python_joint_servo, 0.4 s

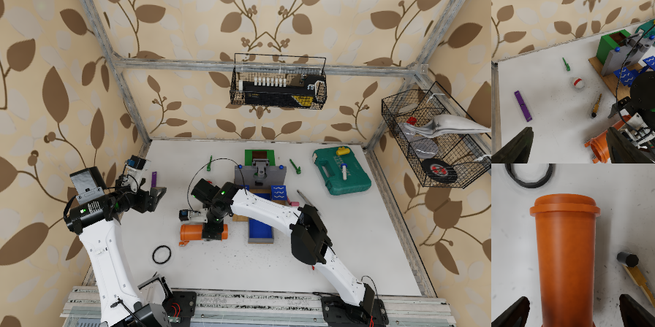R joints 62 138 127 -60 -10 -33, 234 190 76, -2 37 -93, 99 10 2, 88. L joints 33 57 66 -58 44 40, 263 335 291, 78 -32 -54, -39 -92 -1, 75. Camera -128 51 879, 64 1 -77, 3 -100 1
right.servo_j([1.083, 2.412, 2.213, -1.048, -0.181, -0.576])
right.gripper.move(0.088)
left.servo_j([0.569, 0.995, 1.152, -1.007, 0.776, 0.690])
left.gripper.move(0.075)

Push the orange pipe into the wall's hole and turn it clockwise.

right.servo_j([1.093, 2.463, 2.205, -1.029, -0.180, -0.575])
left.gripper.move(0.077)
